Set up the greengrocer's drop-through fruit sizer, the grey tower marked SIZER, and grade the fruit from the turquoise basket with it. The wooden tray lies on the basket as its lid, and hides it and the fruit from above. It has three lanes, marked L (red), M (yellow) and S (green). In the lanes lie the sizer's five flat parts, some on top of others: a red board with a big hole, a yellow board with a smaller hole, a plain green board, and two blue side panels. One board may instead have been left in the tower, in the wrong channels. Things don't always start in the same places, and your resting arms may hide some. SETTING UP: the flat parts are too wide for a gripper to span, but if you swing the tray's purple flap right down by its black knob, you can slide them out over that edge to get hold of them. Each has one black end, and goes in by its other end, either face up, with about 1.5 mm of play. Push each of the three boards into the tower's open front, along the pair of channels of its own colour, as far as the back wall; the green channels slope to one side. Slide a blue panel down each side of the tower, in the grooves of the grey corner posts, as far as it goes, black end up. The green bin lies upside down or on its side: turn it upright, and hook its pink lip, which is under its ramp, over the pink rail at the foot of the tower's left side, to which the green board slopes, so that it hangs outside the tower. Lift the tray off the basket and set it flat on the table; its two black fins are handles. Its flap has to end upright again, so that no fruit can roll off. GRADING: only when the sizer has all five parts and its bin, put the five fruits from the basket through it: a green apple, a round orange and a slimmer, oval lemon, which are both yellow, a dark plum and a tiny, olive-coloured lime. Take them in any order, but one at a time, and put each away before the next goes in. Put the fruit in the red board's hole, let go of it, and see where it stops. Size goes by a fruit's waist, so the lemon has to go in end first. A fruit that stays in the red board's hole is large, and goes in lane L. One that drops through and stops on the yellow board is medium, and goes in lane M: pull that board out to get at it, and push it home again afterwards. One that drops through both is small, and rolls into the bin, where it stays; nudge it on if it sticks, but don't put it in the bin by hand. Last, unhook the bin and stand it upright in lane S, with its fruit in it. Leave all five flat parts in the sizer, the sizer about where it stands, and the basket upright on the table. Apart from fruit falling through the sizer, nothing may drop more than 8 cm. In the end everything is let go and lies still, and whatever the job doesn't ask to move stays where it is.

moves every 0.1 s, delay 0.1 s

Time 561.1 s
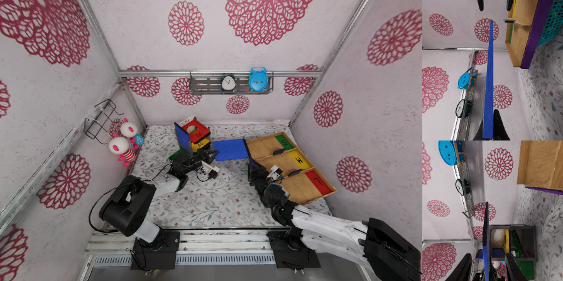C550 R551648341476502597502600499041 L515646353586500552500600500006

R494492512502502502500
R496488511503501503500
R496489513503502503500
R497491510503502503500
R497493508502501503500
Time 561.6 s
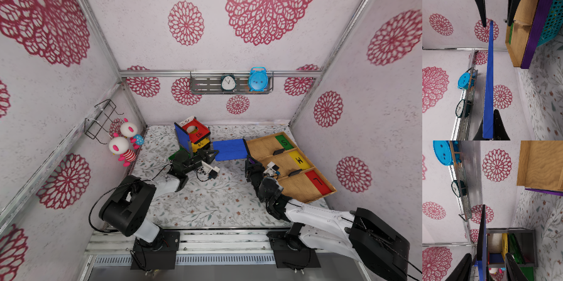C550 R549649345478503597503600498041 L515646353586500552500600500006

R498492508503501503500
R498491509503501503500
R497492510502501503500
R496492509502501502500
R497492507502501502500
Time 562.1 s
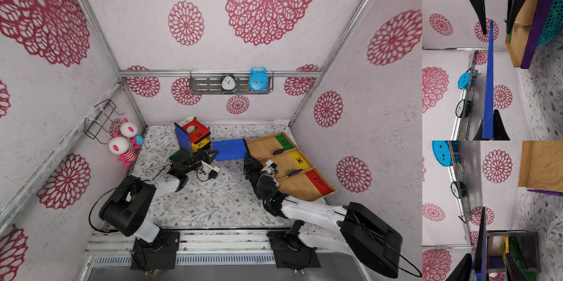C550 R548649348479503598503600498041 L515646353586500552500600500006

R498494504502501502500
R500495502502501502500
R500495501502501502500
R500495501502500502460
R500495501502500502460
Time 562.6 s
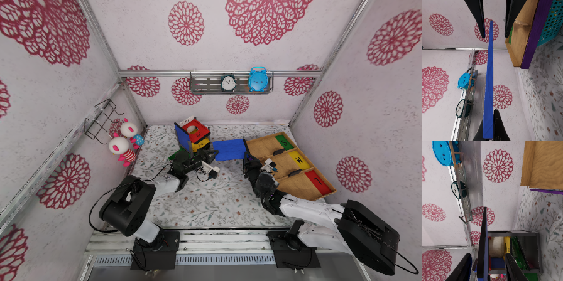C550 R547648350479502598503600498029 L515646353586500552500600500006

R500496501502500502484
R500499501501500501495 L499498500
R500499501500500500495 L499498500
R500499500500500500495
hold
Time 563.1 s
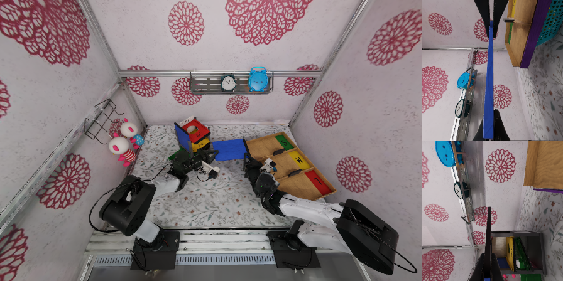C550 R547647350479500598501600500006 L515647353585500552500600500006

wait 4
L500499499500500500534
L500499499500500500534
L500500499500500500524
R500498500
R500497500 L500502500
R500497500 L500503500
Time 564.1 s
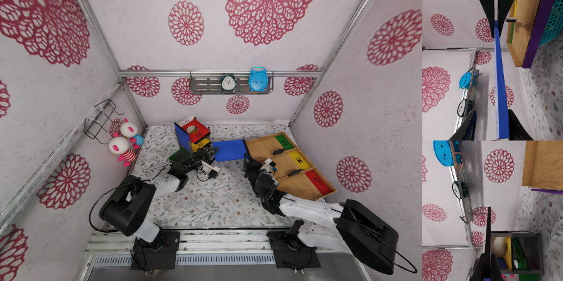C550 R547647350480502598502600499006 L515646353585499552501600501038

R500497500 L500503500
R500497500 L500503500
R500497500 L492501492
R500497500 L485499484
R497487503503499498495 L477495474498498501500
R493477507505498495495 L470494470497497501500
R493477507504498493495 L473496475497496501500
R490473509504497489495 L473500476496494502500
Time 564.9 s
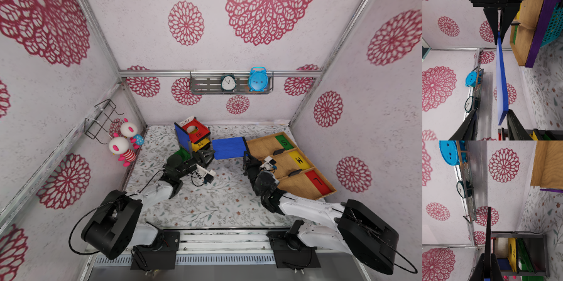C550 R546644351479499598502600501006 L510641346585497553501600503039

R488473510504496485495 L473506477494492503500
R486471512505495483495 L471508477493490503500
R485469512505494481495 L469511478493488503500
R484470512505494480495 L467519480492487503500
R483471512504494480495 L466526481491486503500
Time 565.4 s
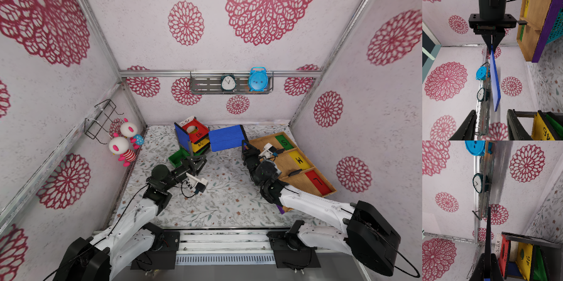C550 R541627357475491596515598513006 L499632332580493559503600507039

R481472512504493479495 L466532482491485503500
R480474514504493478495 L466536482491485503500
R480479515503494478495 L467539484490485503500
R478483516503494477495 L477536494490488504500
R476485517503493476495 L487531502490492504500
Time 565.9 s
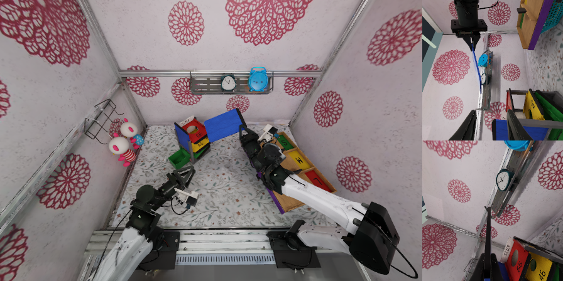C550 R536608362467485593532591526006 L487634321571491570504600509039

R479490516502494478495 L494530509490495504500
R477489517503493477495 L496524507492496503500
R475489519504493475495 L496520506494497502500
R479497515503494479495 L496517506495497502500
R478499516504494478495 L497514505496498502500
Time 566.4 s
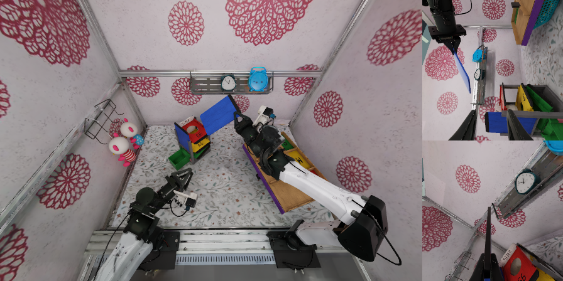C550 R529595368458485589550579537006 L485639321568497574501600503039

R477500518504493476495 L499508503
R473498523506492474495 L500502501
R472499523508492473495
R472507522508491472495
R471513522508491471495
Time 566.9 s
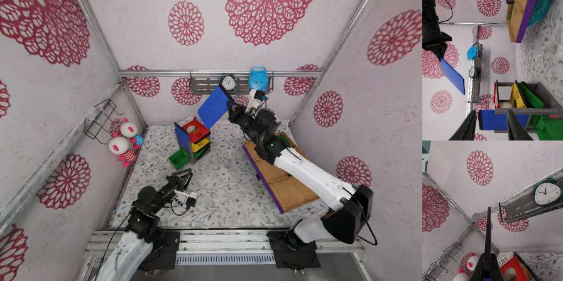C550 R522588374449486585563562548006 L484642322566500575500600500039

R471519523508491471495
R471523523508491471495
R471525523508491472495
R471525523508492472495
R473525522508492473495
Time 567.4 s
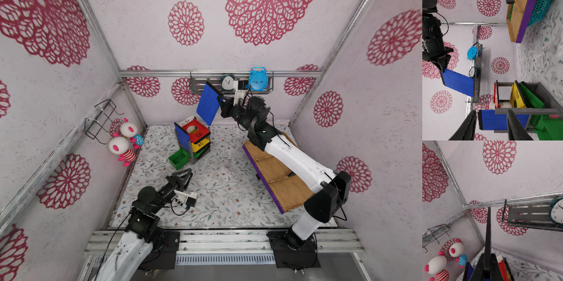C550 R511589384437493577572529562006 L484642322566500575500600500039

R474525521508492473495
R477529521505493478495
R479532520503495483495
R482535517500497487495
R487531513498498491495
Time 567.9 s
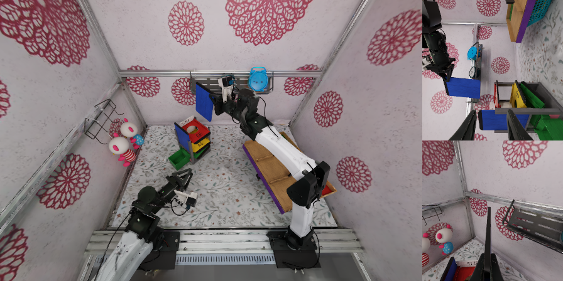C550 R503591390430499571571504570006 L484642322566500575500600500039

R489526510498499494495
R490520508498499496495
R489518508498499498495
R489519508498499498495
R488521508497499498495
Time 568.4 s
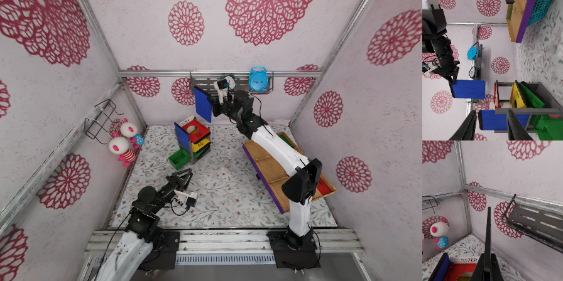C550 R501597394430503571571499570006 L484642322566500575500600500039

R488521508498499498495
R488519508
R490516506
R491513505
R492510503
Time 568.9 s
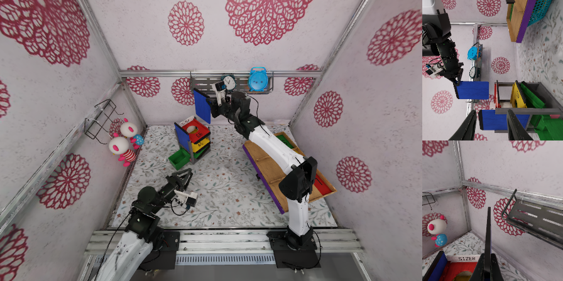C550 R499600396430505571571499570006 L484642322566500575500600500039

R493508503
R493509503
R493509503
R494510503
R495508501
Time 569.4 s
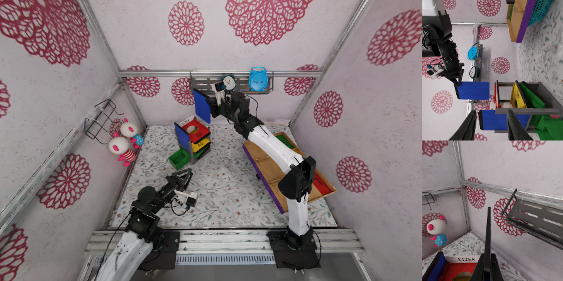C550 R499601397430505571571499570006 L484642322566500575500600500039

R497502499
R498498498
R500497498
R501497499
R501498499
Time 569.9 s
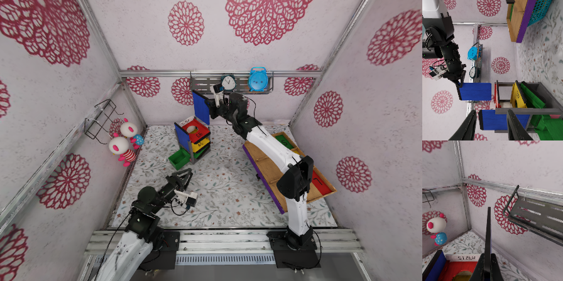C550 R497603397429506570571499571006 L484642322566500575500600500039

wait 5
R500502499
R499505498499500500495
R498508498
R499507498
R499503498
R500499498
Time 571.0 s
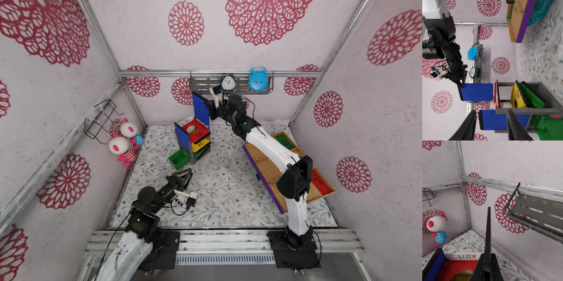C550 R497605397429506570570499571006 L484642322566500575500600500039

R501499498
R501499498
R501500498
R501500498
R501498498
R501496498
R501494497
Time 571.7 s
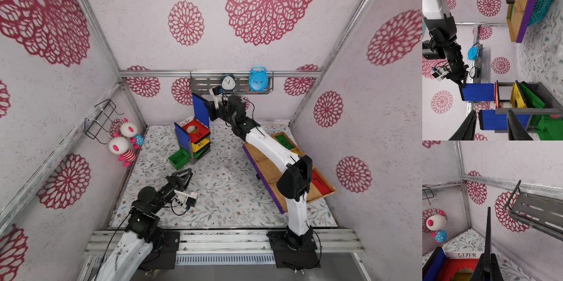C550 R497607397429507570570499571006 L484642322566500575500600500039

R501494498
R502494498
R502495498
R502495499
R501498499
hold
R500502501
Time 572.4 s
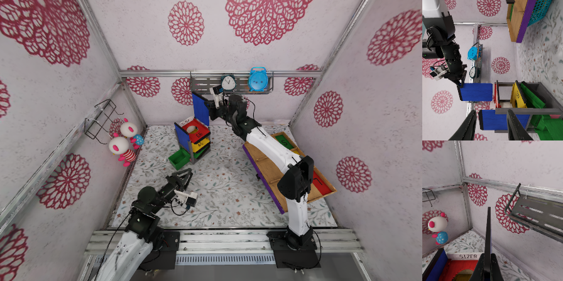C550 R497605396429506570570499571006 L484642322566500575500600500039

R500502501
R500502501
R500502501
R500502501
R500502501
R500502501
R500502501
R500502501
R500502501
hold
R500504501499500499507
R500506502
R500508502
R499511502
R499511502498500499500
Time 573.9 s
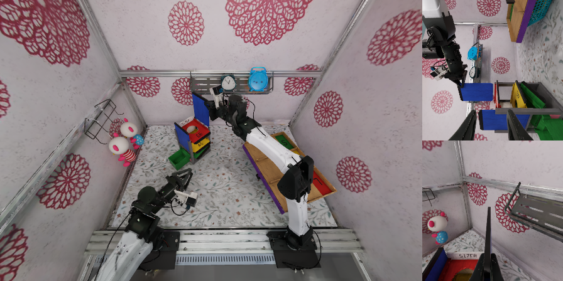C550 R497606396429507570570500571006 L484642322566500575500600500039

R499508502
R499506502
R498509502
R498511502
R498512502
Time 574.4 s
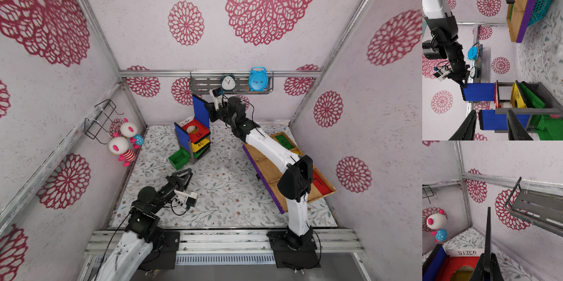C550 R497608397429508570570500571006 L484642322566500575500600500039

R499514502
R499514502
R499513502
R499514502
R499513502
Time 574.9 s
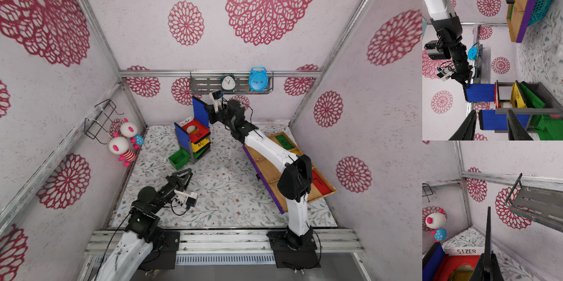C550 R496612397429507570570500571006 L484642322566500575500600500039

R499514502
R499513502
R498512502
R498512502
R498512502
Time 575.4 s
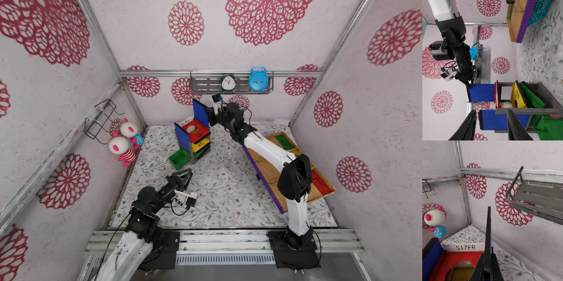C550 R496616397429508570570501571006 L484642322566500575500600500039

R498512502
R498512502
R498512502
R498512502
R498512502
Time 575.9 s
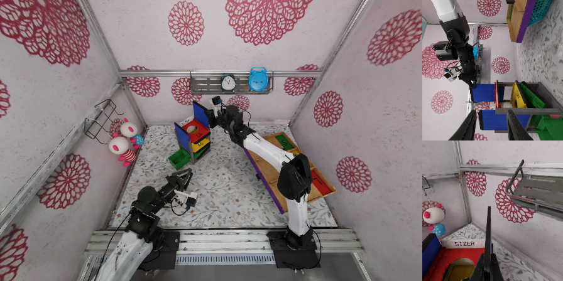C550 R496620397429509570570501571006 L484642322566500575500600500039

R498512502
R497513502500500499500
R497513503
R497514503
R497516503
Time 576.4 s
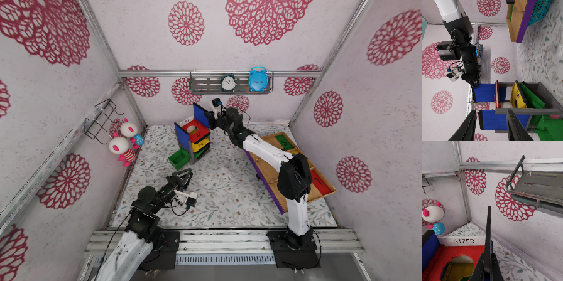C550 R496622397429508570571501571006 L484642322566500575500600500039

R497518503
R497518503
R497519503
R497520503
R497520503
